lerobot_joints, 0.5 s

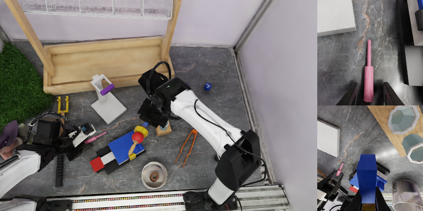R joints 35 104 90 -68 -14 62, 281 -62 135, -2 27 -96, -47 -86 -23, 18. L joints -11 79 23 -3 30 42, 246 170 17, 33 -57 -76, -87 -50 0, 36. Camera 5 -6 865, 42 -13 -90, -6 -99 11
{"right_j1.pos": 35.4, "right_j2.pos": 104.5, "right_j3.pos": 89.8, "right_j4.pos": -67.9, "right_j5.pos": -13.7, "right_j6.pos": 62.0, "right_grip.pos": 19, "left_j1.pos": -11.0, "left_j2.pos": 79.2, "left_j3.pos": 23.1, "left_j4.pos": -3.3, "left_j5.pos": 29.6, "left_j6.pos": 41.8, "left_grip.pos": 40}

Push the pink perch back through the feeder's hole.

{"right_j1.pos": 35.4, "right_j2.pos": 104.5, "right_j3.pos": 89.8, "right_j4.pos": -67.9, "right_j5.pos": -13.7, "right_j6.pos": 62.0, "right_grip.pos": 0, "left_j1.pos": -11.0, "left_j2.pos": 80.1, "left_j3.pos": 23.3, "left_j4.pos": -2.4, "left_j5.pos": 29.6, "left_j6.pos": 41.8, "left_grip.pos": 0}
